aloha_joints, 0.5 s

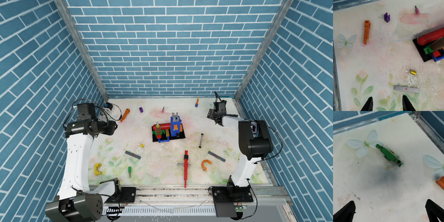R joints 3 108 64 -2 20 20, 482 -335 84, 66 -32 -68, -42 -91 1, 94. L joints 14 64 71 -62 16 22, 279 322 262, 60 -15 -79, -24 -97 0, 37. Camera -123 35 861, 64 0 -77, 0 -100 -1
[0.237, 1.114, 1.230, -1.076, 0.283, 0.387, 0.39, 0.061, 1.879, 1.113, -0.038, 0.354, 0.356, 1.00]

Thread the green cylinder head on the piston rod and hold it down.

[0.237, 1.114, 1.230, -1.076, 0.283, 0.387, 0.40, 0.132, 2.253, 1.696, -0.569, 0.673, 0.871, 1.00]
